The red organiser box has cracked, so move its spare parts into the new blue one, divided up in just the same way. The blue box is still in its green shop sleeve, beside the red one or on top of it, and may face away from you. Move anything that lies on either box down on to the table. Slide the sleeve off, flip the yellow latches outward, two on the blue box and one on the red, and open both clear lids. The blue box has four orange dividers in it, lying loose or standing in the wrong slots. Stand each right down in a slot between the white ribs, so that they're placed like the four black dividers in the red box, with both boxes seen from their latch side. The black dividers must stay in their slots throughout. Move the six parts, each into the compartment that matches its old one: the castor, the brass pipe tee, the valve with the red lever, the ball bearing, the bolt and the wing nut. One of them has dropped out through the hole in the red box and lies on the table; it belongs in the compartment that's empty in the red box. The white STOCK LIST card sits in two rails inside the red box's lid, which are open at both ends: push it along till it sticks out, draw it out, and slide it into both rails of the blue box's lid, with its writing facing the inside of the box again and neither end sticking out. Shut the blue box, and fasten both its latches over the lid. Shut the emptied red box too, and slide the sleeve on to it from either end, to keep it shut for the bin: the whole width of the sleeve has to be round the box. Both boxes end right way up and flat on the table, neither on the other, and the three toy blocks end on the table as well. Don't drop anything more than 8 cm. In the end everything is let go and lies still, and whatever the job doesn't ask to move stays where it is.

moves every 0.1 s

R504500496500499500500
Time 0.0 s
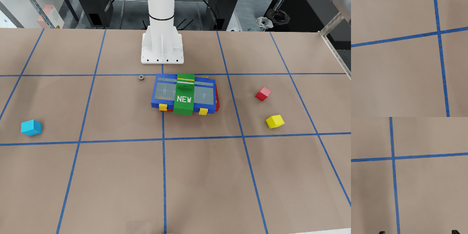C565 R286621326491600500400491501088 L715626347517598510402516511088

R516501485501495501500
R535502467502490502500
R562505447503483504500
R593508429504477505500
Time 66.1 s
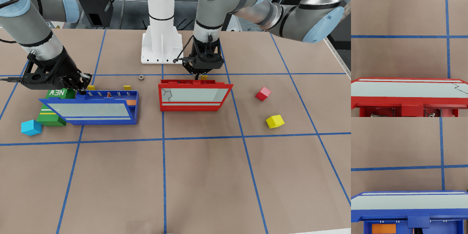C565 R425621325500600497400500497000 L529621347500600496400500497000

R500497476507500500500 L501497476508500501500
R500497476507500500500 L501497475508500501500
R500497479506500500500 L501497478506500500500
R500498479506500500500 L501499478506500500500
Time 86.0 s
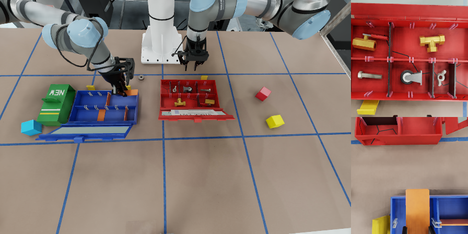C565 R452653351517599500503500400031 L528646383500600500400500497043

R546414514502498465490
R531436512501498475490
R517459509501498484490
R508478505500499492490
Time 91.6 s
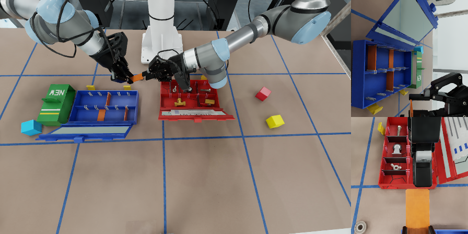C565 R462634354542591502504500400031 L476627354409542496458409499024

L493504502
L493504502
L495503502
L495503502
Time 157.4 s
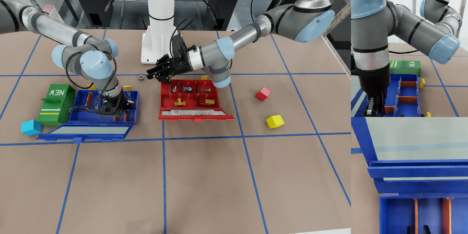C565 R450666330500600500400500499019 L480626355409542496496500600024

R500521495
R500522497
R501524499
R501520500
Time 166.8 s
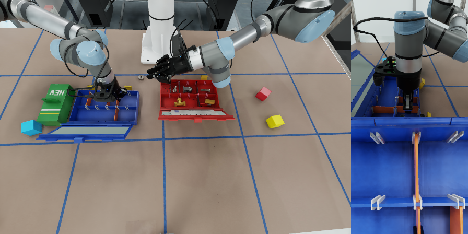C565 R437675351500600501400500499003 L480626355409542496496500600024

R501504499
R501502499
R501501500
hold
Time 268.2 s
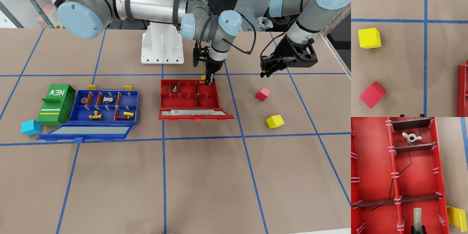C565 R548656368500600500507500600010 L607627360500600500400500496024

R381528455
R401521464
R385516464
R371510466
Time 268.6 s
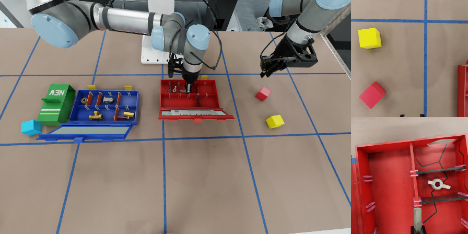C565 R522662358500600500507500600010 L607627360500600500400500496024

R395506474
R379499476
R371491481
R396490486
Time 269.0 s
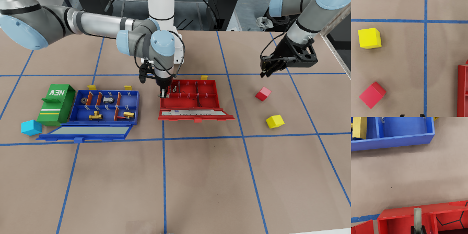C565 R493663352500600500507500600010 L607627360500600500400500496024

R388484490
R389478495
R391474499
R401473502
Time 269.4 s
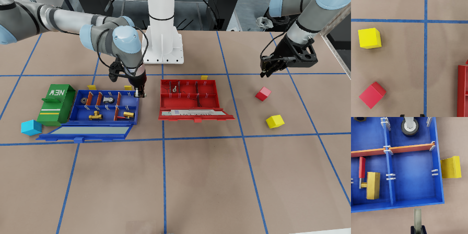C565 R467658350500600500507500600010 L607627360500600500400500496024

R424476504
R450483503
R471489503
R486494501
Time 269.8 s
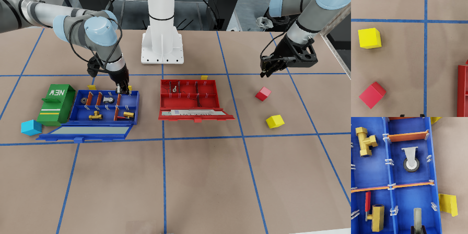C565 R452654351500600500507500600010 L607627360500600500400500496024

R494497501
R498499500
hold
hold
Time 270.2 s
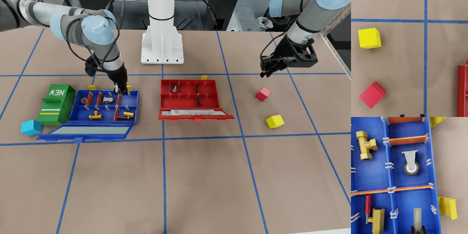C565 R451653351500600500507500600010 L607627360500600500400500496024

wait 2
R501506500
R501512500
R501518500
R500521500
R500524501
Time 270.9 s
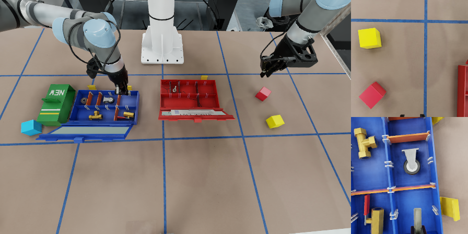C565 R451656350500600500507500600010 L607627360500600500400500496024

R500525501
R500526501
R500525501
R500525500
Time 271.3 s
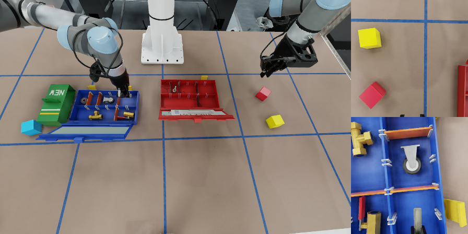C565 R451662350500600500507500600010 L607627360500600500400500496024

R500525500
R500526500
R499526501
R499527501
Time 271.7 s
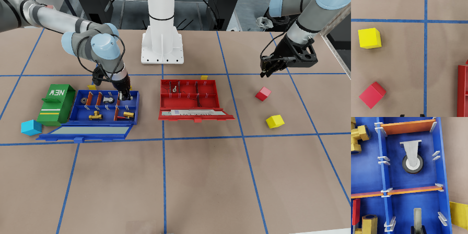C565 R451668350500600500507500600010 L607627360500600500400500496024

R499527501
R499522501
R500518501
R500514501
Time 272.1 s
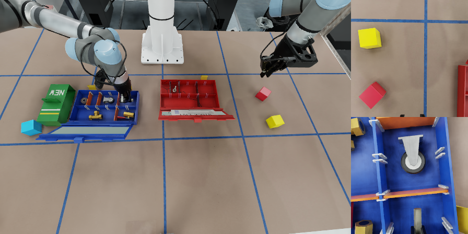C565 R451673350500600500507500600010 L607627360500600500400500496024

R500511501
R500510501
R500507501
R500505501
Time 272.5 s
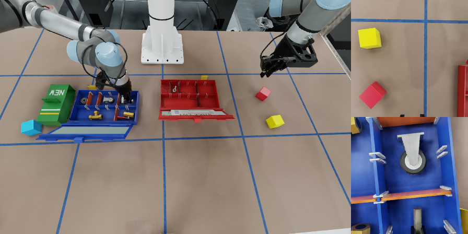C565 R451675350500600500507500600010 L607627360500600500400500496024

R500503501500500500514
R500501501500500500508
R500501501500500500508
R500501501500500500508
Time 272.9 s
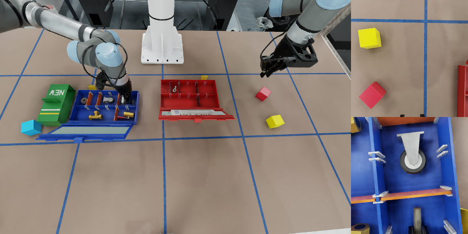C565 R451675350500600500507500600017 L607627360500600500400500496024

R500495501
R500489500
R500482500
R500481500
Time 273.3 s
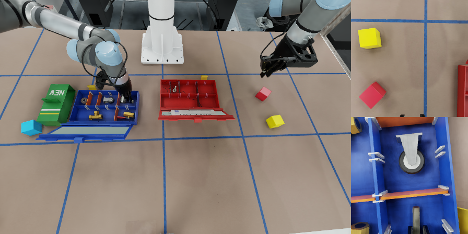C565 R451673351500600500507500600017 L607627360500600500400500496024

R500478499
R500477499
R500475499
R500478499
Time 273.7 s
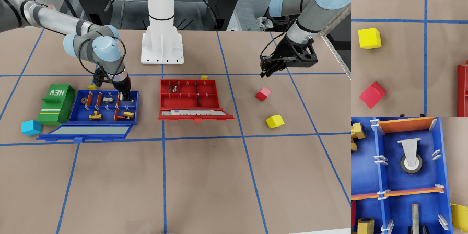C565 R451669351500600500507500600017 L607627360500600500400500496024

R500477499500500500527
R500476499500500500527
R500475499500500500527
R501477499500500500527
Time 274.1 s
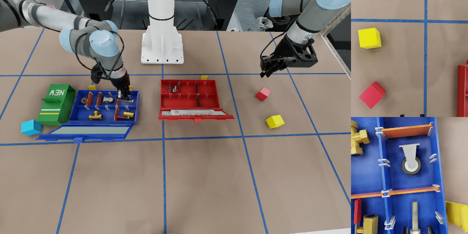C565 R451664351500600500507500600038 L607627360500600500400500496024

R501483499500500500513
R501488499
R501492499
R501495499
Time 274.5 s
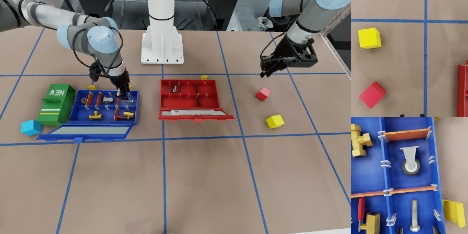C565 R451661351500600500507500600044 L607627360500600500400500496024

R501496499
R501497499
R501498499
hold
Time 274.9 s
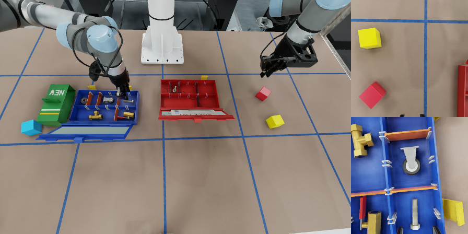C565 R451660351500600500507500600044 L607627360500600500400500496024

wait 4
R508503501
R532507504
R567512510500502500500
R605515520500503500500
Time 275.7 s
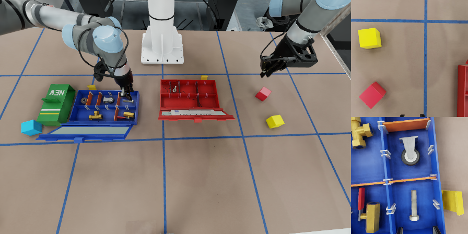C565 R458661351500600500508500600044 L607627360500600500400500496024

R637513532500504501500
R615509529500504501500
R626503538500504500500
R626496544500504500500
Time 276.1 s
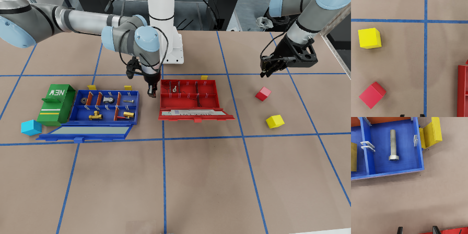C565 R488663358500600500511500599044 L607627360500600500400500496024

R598495537500503500500
R594490539500503500500
R573490532
R551492524
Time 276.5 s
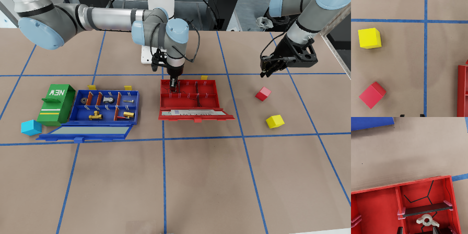C565 R511661367500600500513500599044 L607627360500600500400500496024

R533495516
R517498509
R508499505
R504500503
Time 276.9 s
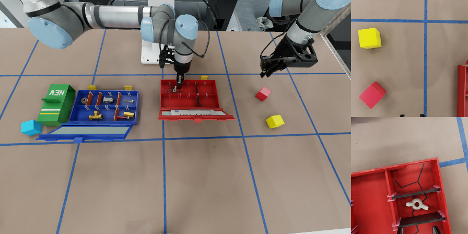C565 R517660369500600500514500599044 L607627360500600500400500496024

R502501502
hold
hold
hold
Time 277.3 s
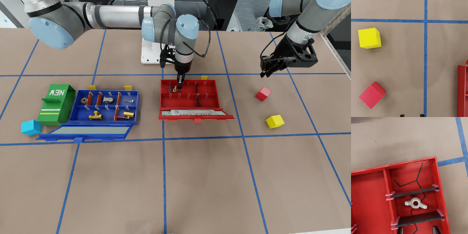C565 R517661370500600500514500599044 L607627360500600500400500496024

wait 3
R495503500
R490507501500501500500
R486511502
R483514503
R482515503
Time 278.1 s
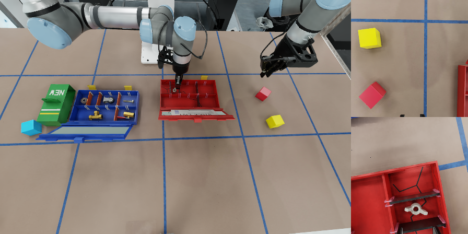C565 R515663370500600500515500599044 L607627360500600500400500496024

R485513503500501500500
R489515502
R493517501
R496520501
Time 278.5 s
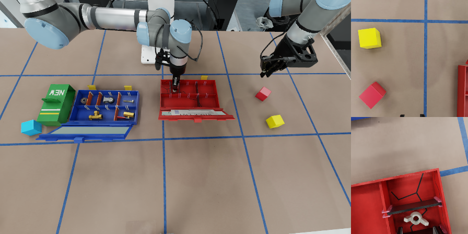C565 R512666371500600500515500599044 L607627360500600500400500496024

R497524500
R498526500
R498523500
R498519500
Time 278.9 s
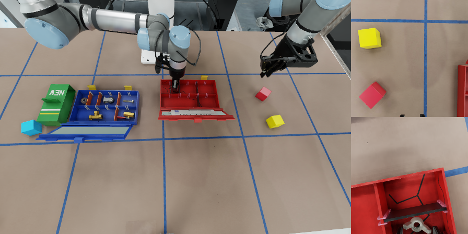C565 R512671371500600500515500599044 L607627360500600500400500496024

R498515500
R498512500
R498510500
R498507500
